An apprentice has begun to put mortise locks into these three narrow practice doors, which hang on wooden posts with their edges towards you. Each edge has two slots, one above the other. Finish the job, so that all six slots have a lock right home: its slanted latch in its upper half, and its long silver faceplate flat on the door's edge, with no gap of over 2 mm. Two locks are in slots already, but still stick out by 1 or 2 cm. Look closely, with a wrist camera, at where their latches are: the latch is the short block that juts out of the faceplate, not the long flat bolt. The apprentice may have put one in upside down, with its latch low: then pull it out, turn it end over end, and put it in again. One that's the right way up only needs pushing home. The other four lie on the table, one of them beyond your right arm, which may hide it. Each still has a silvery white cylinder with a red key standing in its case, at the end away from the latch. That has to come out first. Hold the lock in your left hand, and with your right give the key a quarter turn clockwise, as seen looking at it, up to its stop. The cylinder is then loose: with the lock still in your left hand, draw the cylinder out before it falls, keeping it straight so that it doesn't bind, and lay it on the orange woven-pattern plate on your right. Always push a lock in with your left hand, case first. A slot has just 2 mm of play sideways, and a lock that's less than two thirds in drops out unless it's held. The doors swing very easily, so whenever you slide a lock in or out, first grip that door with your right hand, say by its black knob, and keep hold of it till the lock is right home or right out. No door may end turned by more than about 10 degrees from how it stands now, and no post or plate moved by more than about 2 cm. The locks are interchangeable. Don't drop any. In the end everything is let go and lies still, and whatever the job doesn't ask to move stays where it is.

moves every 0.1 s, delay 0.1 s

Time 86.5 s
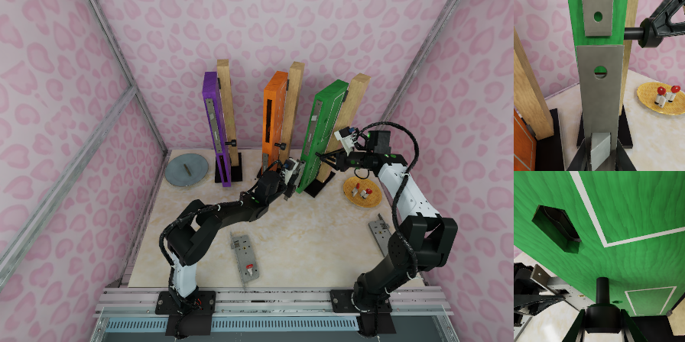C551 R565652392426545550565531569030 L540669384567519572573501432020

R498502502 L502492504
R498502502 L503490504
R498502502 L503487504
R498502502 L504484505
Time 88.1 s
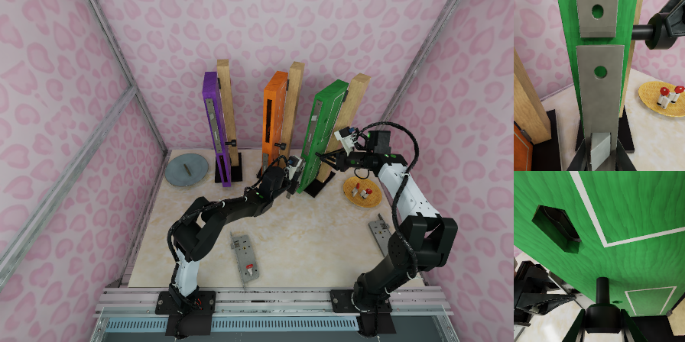C551 R565652392426545550565531569030 L543670388567521572573500432020

R498502502 L505487506508502493490
R498502502 L505489506508502493490
R498502502 L505491505507502493490
R498502502 L504491504507502494490
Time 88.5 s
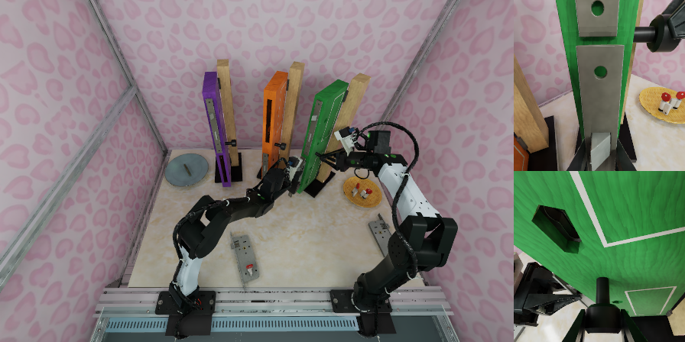C551 R565652392426545550565531569030 L545670390567516572573500432020

R498502502 L503493504506502494490
R498502502 L503495504506502494490
R498502502 L503497504506502494490
R498502502 L503499504506502495490
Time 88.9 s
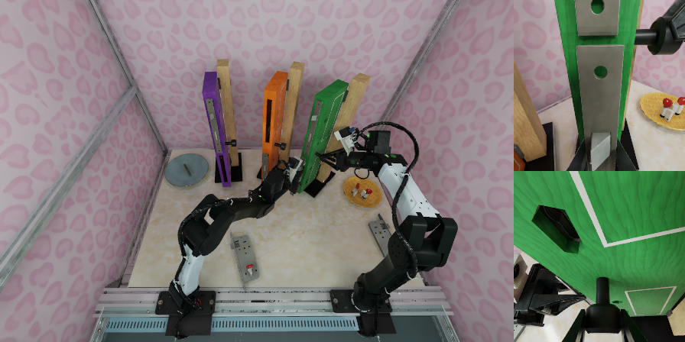C551 R565652392426545550565531569030 L546671391568510573573500432020

R498502502 L502499503504502496490
R498502502 L503501503505502496490
R498502502 L503502504505502495490
R498502502 L504503505506502494490
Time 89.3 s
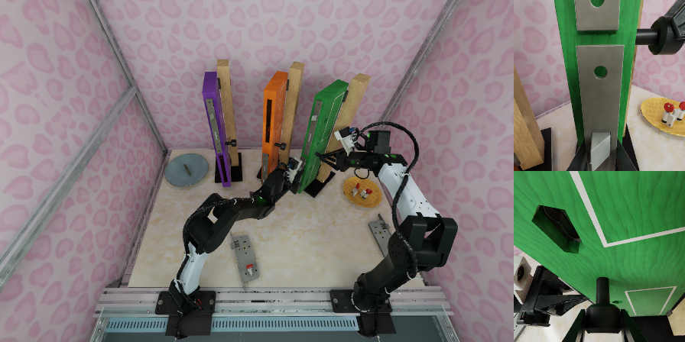C551 R565652392426545550565531569030 L547672392568505573573501432020

R498502502 L503502504505502495490
R498502502 L502498502504502496490
R498502502 L501497501503502498490
R498502502 L501496501502502499490
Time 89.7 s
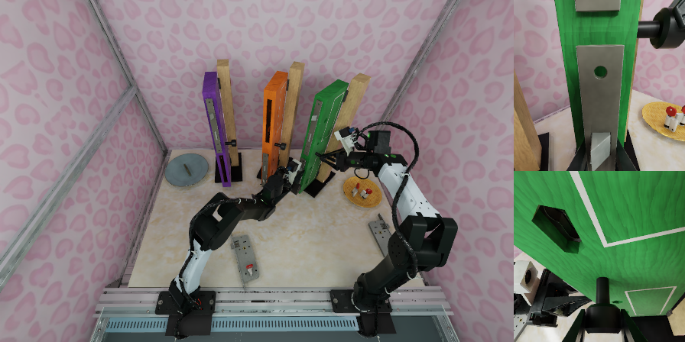C551 R565652392426545550565531569030 L548673393568500573573501432020

R498502502 L500496501502502499490
R498502502 L500496501
R498502502 L501497500501502499490
R498502502 L502496499501503499490
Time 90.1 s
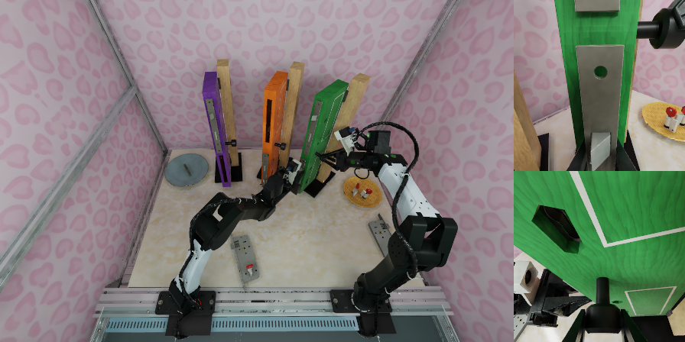C551 R565652392426545550565531569030 L548673393568499573573501432020

R498502502 L502497499
R498502502 L502497499
R498502502 L502497500
R498502502 L502497499
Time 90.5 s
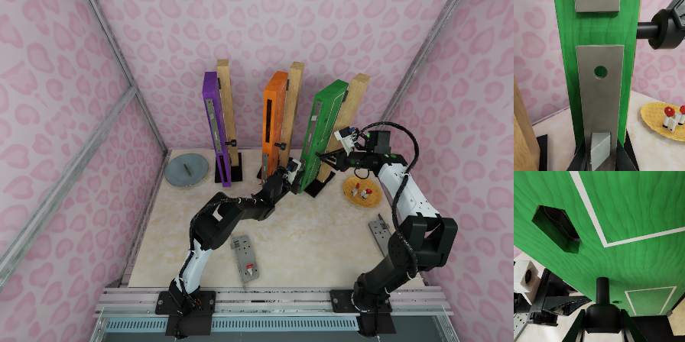C551 R565652392426545550565531569030 L548673393569499572572501431020

R498502502 L502507500500501500490
R498502502 L503517501499501501490
R498502502 L503529502497501502490
R498502501 L504541502496501504490
R498502501 L503541502495500505517
R498502500 L502540502493500507517
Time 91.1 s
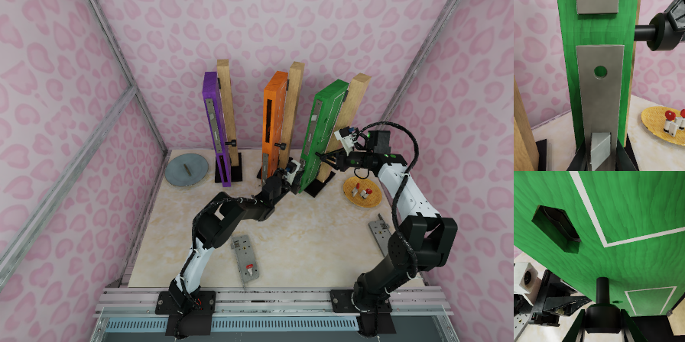C551 R565652392426545550566531568030 L548673393570494572572501430020

R498502500 L500500500500500500515
R498502500 L500500500500500500500
R498502500 L499501500
R498502500 L499502499
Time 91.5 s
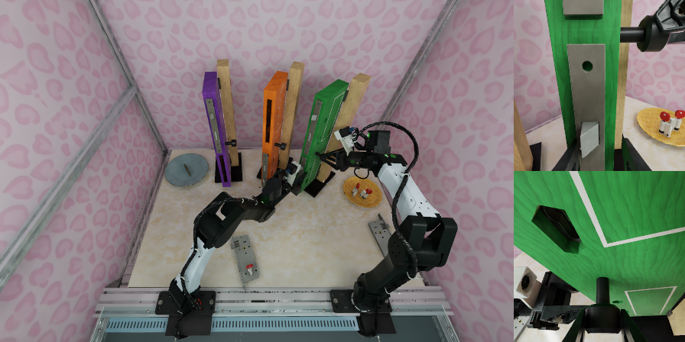C551 R565652393426545550566532568030 L549673392571492570570500429035

R498502500 L498502498
R498502500 L497503498
R498502500 L496503497
R498502500 L497505497
R498502500 L498524499493499507500
R498502500 L499535501489499510500
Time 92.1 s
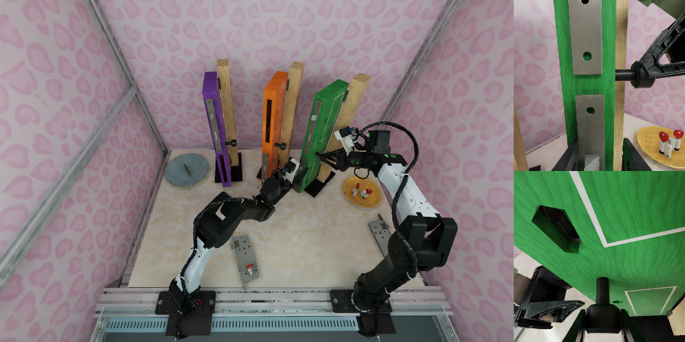C551 R565652393426545550566532568030 L549664392570479568570501428035

R498502500 L499540502488499512500
R498502500 L499542503487499512500
R498502500 L500542502487499512500
R498502500 L500542502487499512500
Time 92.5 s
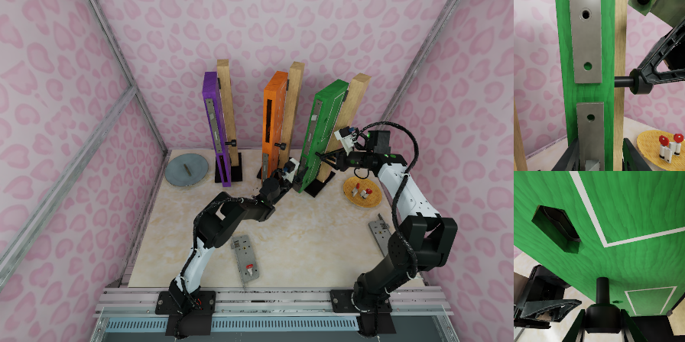C551 R565652393426545550566532568030 L549663391570477567569501428035

R498502500 L500541503488499512500
R498502500 L501540504488499511500
R498502500 L502534504490499510500
R498502500 L502527503492499508500
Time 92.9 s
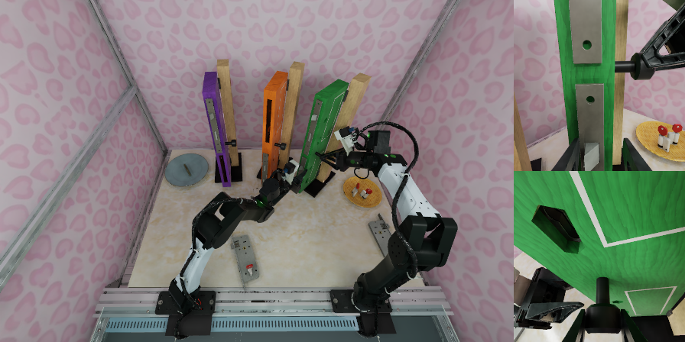C551 R565652393426545550566532568030 L548668391571484568569501428035

R498502500 L498516499495499505500
R498502500 L493507496498499502500
R498502500 L490503492
R498502500 L489498491501499500500
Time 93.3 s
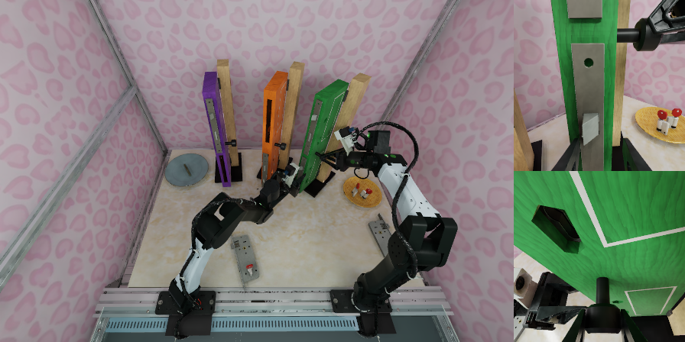C551 R565652393426545550566532568030 L547674390572492569569500428035

R498502500 L491495492501499499500
R498502500 L493493495
R498502500 L496491498503499498500
R498502500 L497490500503499498500
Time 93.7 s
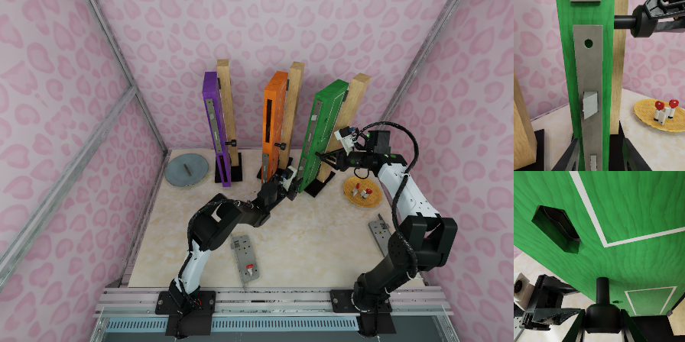C551 R565652393426545550566532568030 L545676387572496569569500428035

R498502500 L498490500503499498500
R498502500 L498490500503499498500
R498502500 L498490500503499498500
R498502500 L498491500503499498500
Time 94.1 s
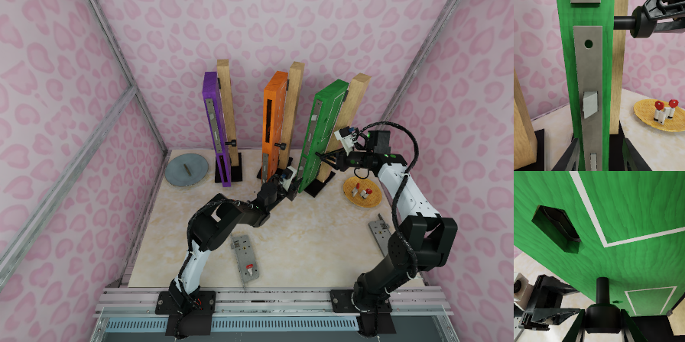C551 R565652393426545550566532568030 L545676387572495569569500428035

R498502500 L498491500502499498500
R498502500 L499493500
R498502500 L499496501
R498502500
